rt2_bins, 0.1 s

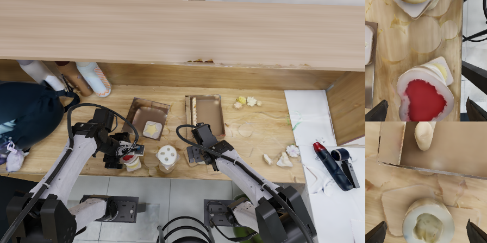R 243 -116 50, 30 8 -95, 26 -97 0, 92. L 208 191 95, 0 -27 -96, -100 5 -1, 91. Camera 20 -33 852, 41 1 -91, 3 -100 1

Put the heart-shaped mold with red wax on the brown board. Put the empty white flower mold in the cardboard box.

0 128 128 126 128 127 128 0 128 128 126 128 128 128 0
